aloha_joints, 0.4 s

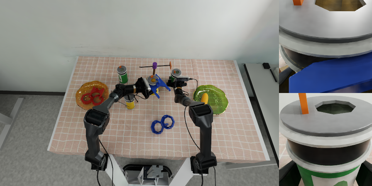R joints 17 131 -73 21 -38 -12, 581 -190 70, 94 3 -33, 3 -100 -1, 67. L joints -17 112 -77 88 -46 -66, 430 -15 185, 34 -86 -38, -93 -37 1, 67. Camera -91 41 1034, 49 3 -87, 3 -100 -1
[-0.294, 1.961, -1.336, 1.529, -0.803, -1.148, 0.66, 0.290, 2.285, -1.270, 0.373, -0.658, -0.218, 0.66]

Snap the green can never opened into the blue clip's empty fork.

[-0.294, 1.961, -1.336, 1.529, -0.803, -1.148, 0.25, 0.290, 2.286, -1.270, 0.371, -0.663, -0.218, 0.25]
